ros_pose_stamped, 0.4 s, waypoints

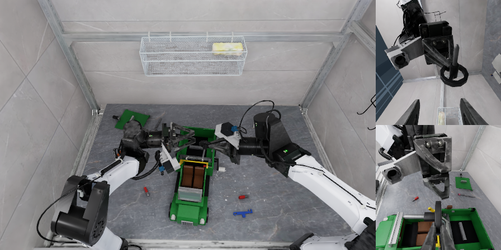R 291 -14 300, 26 90 -34, 96 -22 16, 7. L 312 56 317, 2 -100 8, 18 -8 -98, 54. Camera -111 65 899, 63 0 -78, 0 -100 0
right_pose: {position: {x: 0.2908, y: -0.0135, z: 0.3003}, orientation: {x: -0.612, y: -0.545, z: -0.486, w: 0.305}}
right_gripper: {position: 0.0071}
left_pose: {position: {x: 0.3125, y: 0.0557, z: 0.3167}, orientation: {x: 0.054, y: 0.676, z: -0.731, w: 0.076}}
left_gripper: {position: 0.0537}

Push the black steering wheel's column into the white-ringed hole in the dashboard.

right_pose: {position: {x: 0.2808, y: -0.0035, z: 0.2203}, orientation: {x: -0.661, y: -0.569, z: -0.395, w: 0.289}}
right_gripper: {position: 0.0000}
left_pose: {position: {x: 0.3075, y: 0.0807, z: 0.3017}, orientation: {x: -0.049, y: 0.686, z: -0.724, w: 0.056}}
left_gripper: {position: 0.0549}
